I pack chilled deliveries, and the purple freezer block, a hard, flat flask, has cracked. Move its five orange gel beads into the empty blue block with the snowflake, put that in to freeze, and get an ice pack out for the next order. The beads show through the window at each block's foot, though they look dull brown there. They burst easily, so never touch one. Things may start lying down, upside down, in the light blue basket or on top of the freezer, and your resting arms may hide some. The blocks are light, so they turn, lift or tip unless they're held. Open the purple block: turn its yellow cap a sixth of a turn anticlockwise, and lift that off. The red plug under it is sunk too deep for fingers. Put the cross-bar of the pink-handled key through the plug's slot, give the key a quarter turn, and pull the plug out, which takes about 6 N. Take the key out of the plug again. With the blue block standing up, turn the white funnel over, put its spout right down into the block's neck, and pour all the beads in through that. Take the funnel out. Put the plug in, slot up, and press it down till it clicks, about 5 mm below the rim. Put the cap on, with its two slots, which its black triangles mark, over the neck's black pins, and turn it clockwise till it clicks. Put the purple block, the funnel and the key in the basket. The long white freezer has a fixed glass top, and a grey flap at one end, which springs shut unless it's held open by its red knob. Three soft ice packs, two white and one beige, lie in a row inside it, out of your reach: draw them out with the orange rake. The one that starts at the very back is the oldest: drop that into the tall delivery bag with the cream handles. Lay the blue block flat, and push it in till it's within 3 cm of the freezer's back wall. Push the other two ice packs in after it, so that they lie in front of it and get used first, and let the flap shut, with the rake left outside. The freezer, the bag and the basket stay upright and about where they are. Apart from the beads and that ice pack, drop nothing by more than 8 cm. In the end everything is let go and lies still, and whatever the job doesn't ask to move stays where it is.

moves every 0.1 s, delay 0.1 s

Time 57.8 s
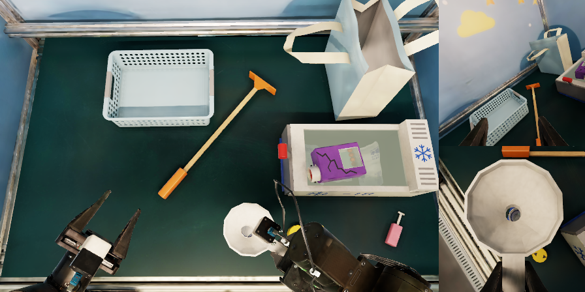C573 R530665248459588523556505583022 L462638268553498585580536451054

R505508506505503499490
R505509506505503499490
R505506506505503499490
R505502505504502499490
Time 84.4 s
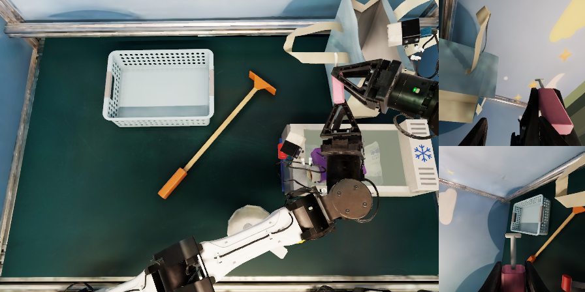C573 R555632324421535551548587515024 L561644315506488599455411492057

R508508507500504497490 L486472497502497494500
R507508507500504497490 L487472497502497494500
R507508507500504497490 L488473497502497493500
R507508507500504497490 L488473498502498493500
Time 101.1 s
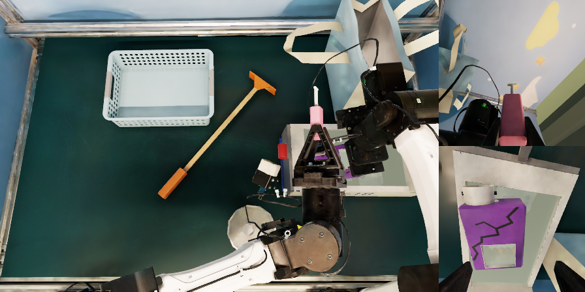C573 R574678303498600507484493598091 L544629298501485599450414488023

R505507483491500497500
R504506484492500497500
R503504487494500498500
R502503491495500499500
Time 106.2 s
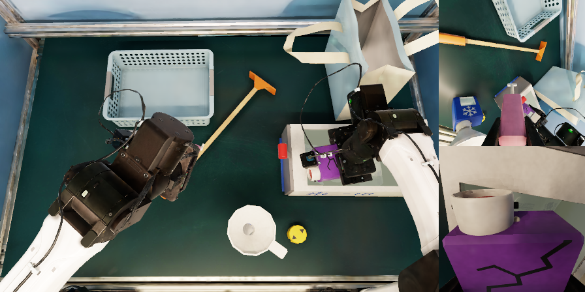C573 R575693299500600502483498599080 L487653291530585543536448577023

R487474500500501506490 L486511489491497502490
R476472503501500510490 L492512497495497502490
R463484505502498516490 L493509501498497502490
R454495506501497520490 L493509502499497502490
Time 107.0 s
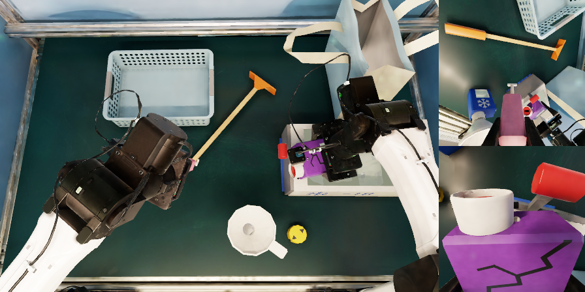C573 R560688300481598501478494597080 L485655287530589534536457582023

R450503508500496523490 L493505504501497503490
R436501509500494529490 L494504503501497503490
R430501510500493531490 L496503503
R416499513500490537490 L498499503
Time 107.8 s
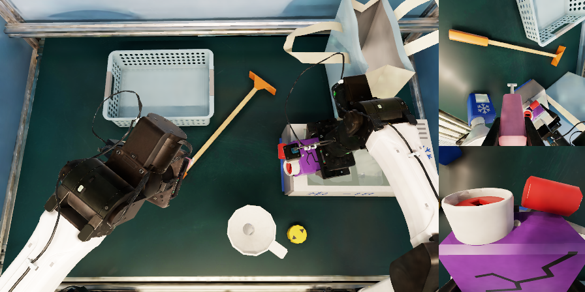C573 R559690301478598499479496598080 L483657288526590535535457584024

R418493508503489536490
R418493508503489536490
R418493508503489536490
R418493508503489536490
R418493508503489536490
R418493508503489536490
R418493508503489536490
R418493508503489536490
R418493508503489536490
R500500500500500500490
hold
R497500500
R496500501
R501492503502500502490
R506484505503501502490
R510471505502500502490
R511460504
R505454503502501504490
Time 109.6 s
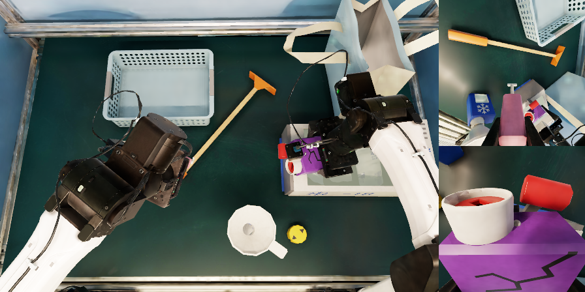C573 R560686302478598500479495598080 L483657288526590535535457583024

R498457498500502505490
R480463499504504510490
R466467503509506515490
R454460499512507520490
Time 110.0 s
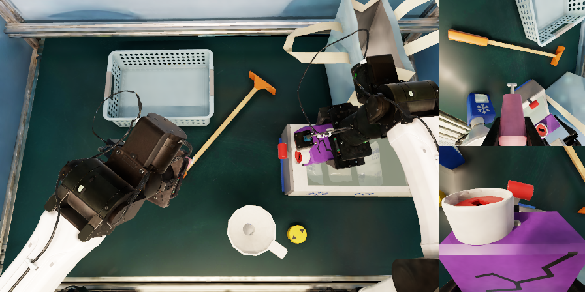C573 R560674304476597505481490598080 L483657288526590535535457583024

R446445495516507523490
R440432500518504525490
R438429505518502525490
R440448515514499523490
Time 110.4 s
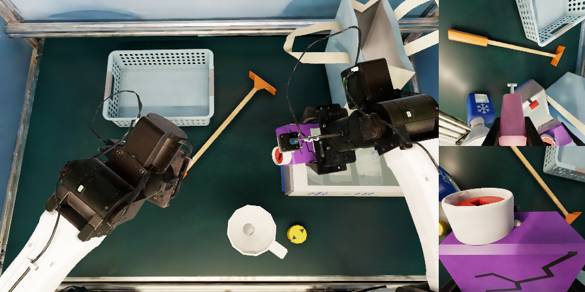C573 R545662301462591516486478596080 L483657288526590535535457583024

R444464521511497522490
R447478524508496520490
R461485522506498516490
R461494520504496515490
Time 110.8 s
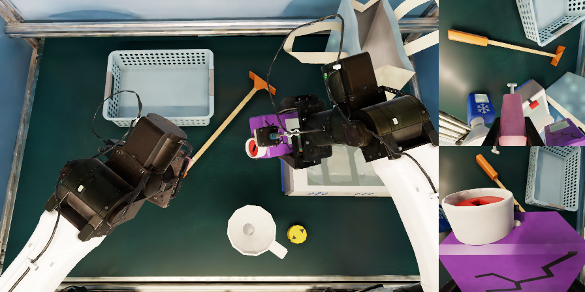C573 R530655304448583520487469594080 L483657288526590535535457583024

R460500517504494514490
R456506516503492514490
R455517514502489513490
R458523512501488512490
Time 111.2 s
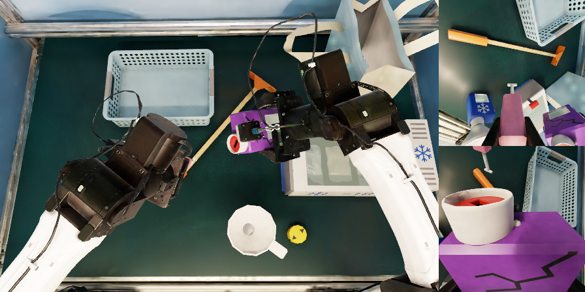C573 R521659307441579516483469593080 L483657288526590535535457583024

R470514511503491510490
R474515508503490509490
R475517505502489509490
R474526501500488509490
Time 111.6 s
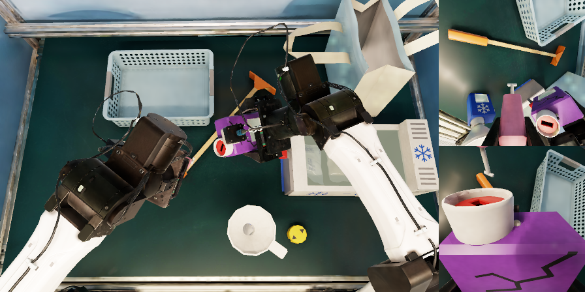C573 R514669308438578508477472593080 L483657288526590535535457583024

R475535498497487509490
R475536495496487510490
R474532496496487512490
R471526497496487516490
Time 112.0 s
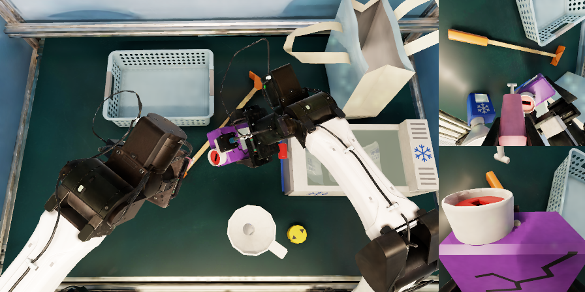C573 R509682306436577496468478592080 L483657288526590535535457583024

R468521498495487519490
R474510499497491517490
R472499502498492519490
R471489506500492521490
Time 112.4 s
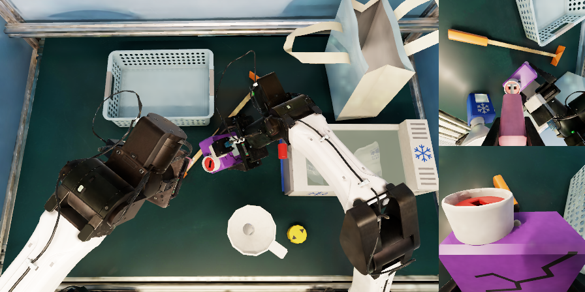C573 R504693304431571484462483591080 L483657288526590535535457583024

R472486507500493520490
R474490506499494519490
R477491503497495517490
R479490502497495516490
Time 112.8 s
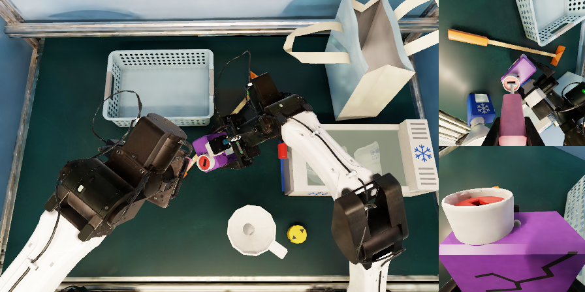C573 R498694305425562479460481590080 L483657288526590535535457583024

R481491502497495515490
R484489502498496514490
R485488504499496513490
R485488506500497513490
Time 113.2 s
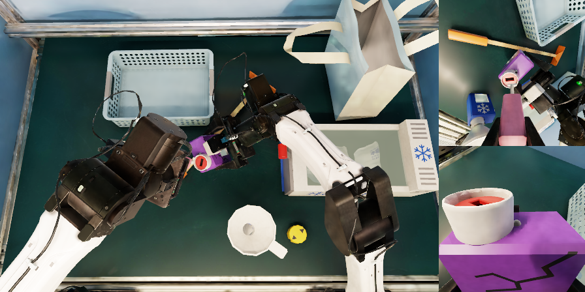C573 R495696305421556475459483589080 L483657288526590535535457583024

R484489507500497513490
R486490505500497511490
R488489504501498510490
R490487503501498509490
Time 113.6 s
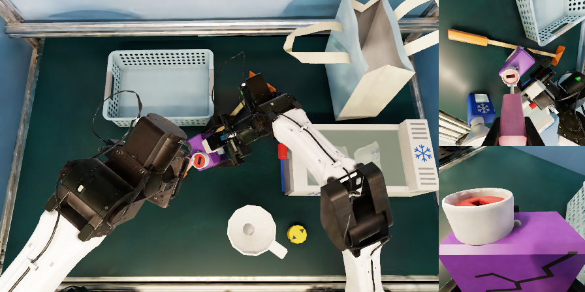C573 R493697306419553473458482589080 L483657288526590535535457583024

R492486503501498508490
R493487502501498508490
R493487502501498508490
R494490502501499507490
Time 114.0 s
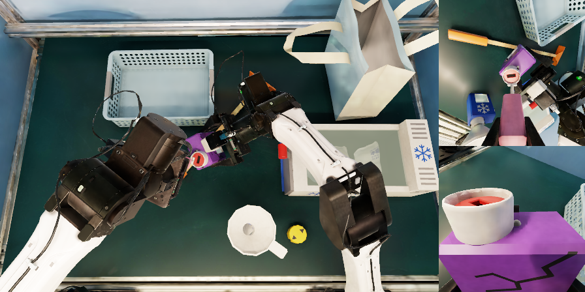C573 R493695307418551473458480589080 L483657288526590535535457583024

R495492501501499505490
R497495501501499503490
R499498501
hold
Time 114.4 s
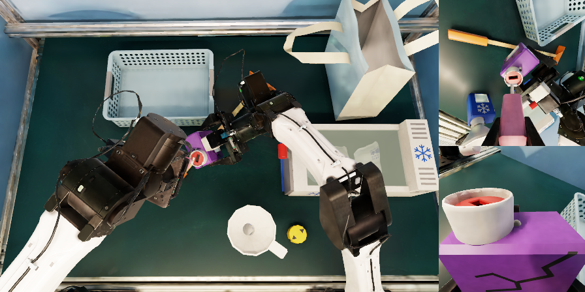C573 R491693307416547472459477588080 L483657288526590535535457583024

hold
R501503499
R501503499
hold
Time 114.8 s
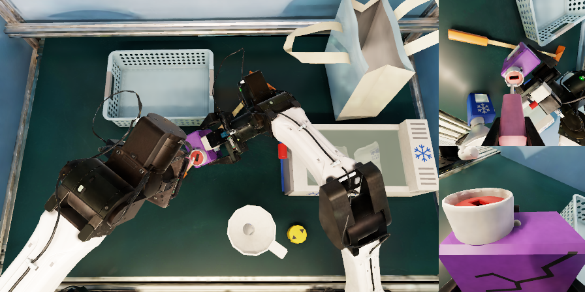C573 R491693307416546472459477588080 L483657288526590535535457583024

hold
hold
L501501503499494498490
L502502505498489495490
L503505506498488495490
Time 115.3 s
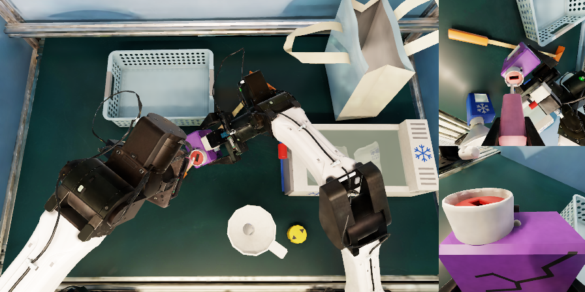C573 R491693307416546472458477588080 L483657288526590535533457584024

L503507507498489496490
L503508507498490497490
L504508507499493498490
L504510508499496499490
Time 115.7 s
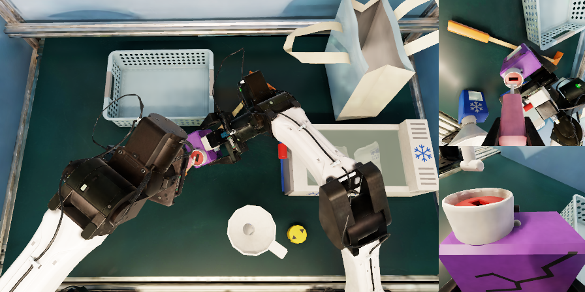C573 R491693307416546472458477588080 L484658289527590536523458588024

L503510507
L503508506
L502507505
L502507505
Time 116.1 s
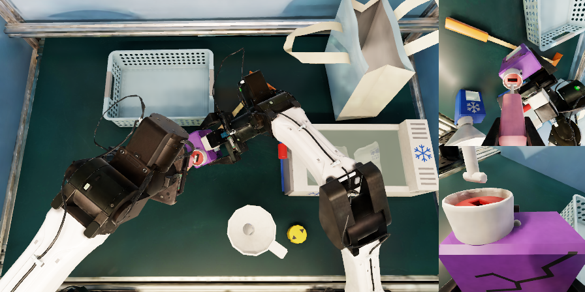C573 R491693307416546472458477588080 L484659289527589536520458588024

L502507504
L501506504
L501506504
L500504503
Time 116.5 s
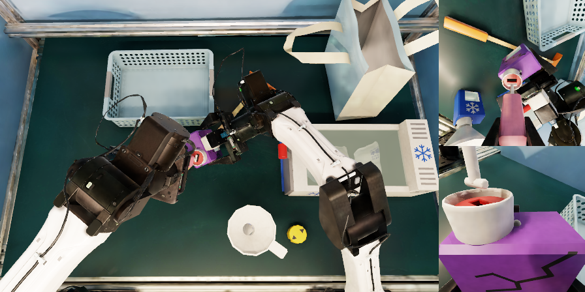C573 R491693307416546472458477588080 L485660290527589536520458589024

L500502502
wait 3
L500501501
L501502502
L502505503
L502507504
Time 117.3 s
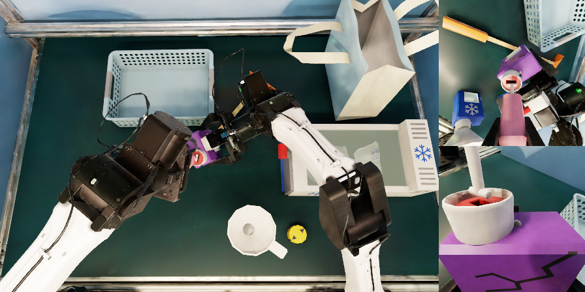C573 R491693307416547472458477588080 L485661291526590536520459589024

L502506503
L502506503
L502506504
L502507504
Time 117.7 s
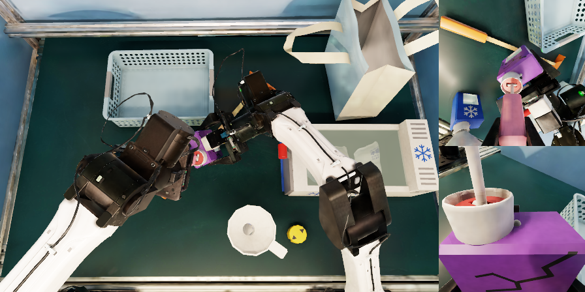C573 R491693307416547473458477588080 L486663291526590535520459589024

L502508505
L502508505
L503507505
R499497500 L503508505
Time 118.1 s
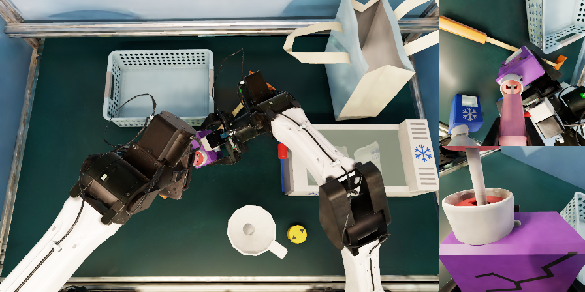C573 R491694307416548473458477588080 L486665292526590535520459589024

R499496499 L504509506
R499494499 L503508505
R498493499 L503507505
R498492499499500503490 L500500500
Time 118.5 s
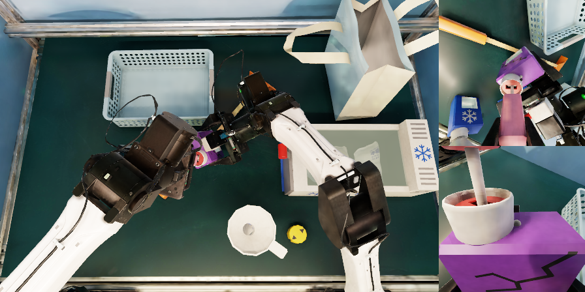C573 R492695307417549473458478588080 L486666292526590535520459589024

R498491498499500503490
R497492498499499503490
R497492498499499503490
R497492499499500503490
R497492499499500503490
R498492499 L500499500502505502490
R498492499 L500499500503509504490
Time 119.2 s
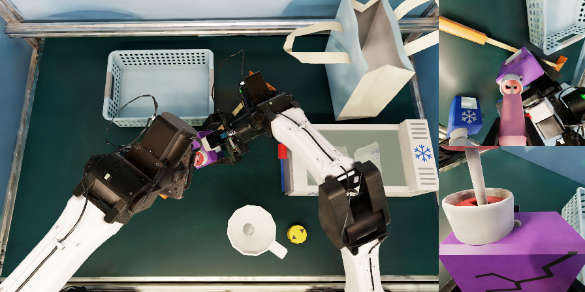C573 R492695307417549473459479589080 L486666292526590536520459589024

R498493499 L500499500505516506490
R498494499 L500498499507522508490
R499494499 L501498499508525510490
R499495499 L501498499509527510490
